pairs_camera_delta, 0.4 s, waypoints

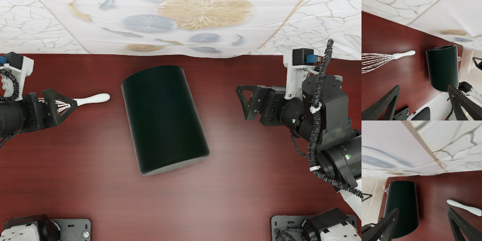R 156 -60 781, -48 -47 74, 85 -3 53, 90. L -249 -23 782, 54 -16 82, 81 -15 -56, 90. Camera 954, 0 -16 -99

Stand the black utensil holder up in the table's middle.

R: position x=-37 y=-5 z=+28 rotation rx=-4.6 ry=-20.1 rz=-3.3 grip=-1 | L: position x=+49 y=+7 z=+18 rotation rx=-1.4 ry=+21.1 rz=-2.1 grip=-1
